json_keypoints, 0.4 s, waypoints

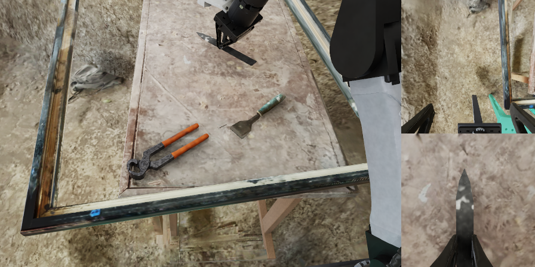R 532 -172 49, 26 24 -93, 66 -75 -1, 19. L 274 354 294, 44 0 -90, 1 -100 1, 93. Camera -16 -19 468, 56 -13 -82, -13 -99 6
{"right": {"points": [500.4, -200.6, 161.6, 518.9, -157.2, 49.6, 544.8, -186.4, 49.4]}, "left": {"points": [221.6, 355.0, 401.6, 274.5, 297.8, 294.2, 273.2, 411.0, 292.9]}}

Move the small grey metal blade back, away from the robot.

{"right": {"points": [507.0, -198.3, 127.7, 530.7, -160.5, 15.6, 546.9, -180.1, 15.2]}, "left": {"points": [221.5, 354.9, 401.8, 274.5, 297.8, 294.4, 273.2, 411.0, 293.1]}}
